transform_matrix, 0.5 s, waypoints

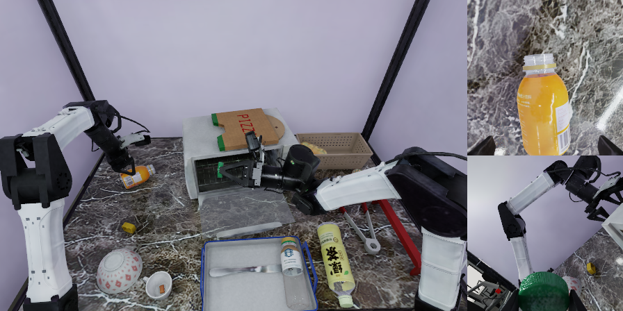R 289 45 239, 9 99 12, 65 3 -76, 39. L 474 385 96, 16 -22 -96, -86 -51 -2, 86. Camera -159 22 684, 75 0 -66, -2 -100 -2
right matrix: 0.752 0.653 0.091 0.289 -0.150 0.035 0.988 0.045 0.642 -0.757 0.124 0.239; gripper: 0.039
left matrix: 0.483 -0.861 0.159 0.474 -0.831 -0.508 -0.225 0.385 0.275 -0.024 -0.961 0.096; gripper: 0.086

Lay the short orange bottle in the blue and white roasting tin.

right matrix: 0.750 0.655 0.091 0.289 -0.147 0.031 0.989 0.045 0.644 -0.755 0.120 0.239; gripper: 0.000
left matrix: 0.486 -0.865 0.123 0.471 -0.837 -0.501 -0.219 0.390 0.251 0.004 -0.968 0.088
